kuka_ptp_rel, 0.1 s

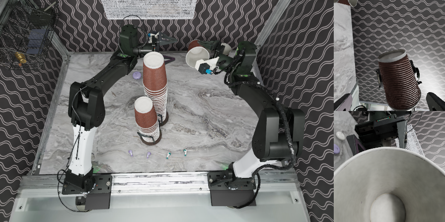R joints 2 98 67 23 -53 -77, 470 -166 290, 59 80 -9, 33 -13 94, 75. L joints -23 135 116 15 66 -92, 501 -66 272, 4 -100 -5, 11 -5 99, 89. Camera -46 -25 830, 43 -1 -90, -2 -100 0

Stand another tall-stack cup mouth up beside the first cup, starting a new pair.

R: PTP_REL {A1 -0.94, A2 -0.13, A3 -2.76, A4 1.52, A5 5.32, A6 6.48}
R: GRIP(71.8)
L: PTP_REL {A1 0.03, A2 -0.23, A3 -0.77, A4 1.38, A5 -0.05, A6 8.31}
L: GRIP(90.2)
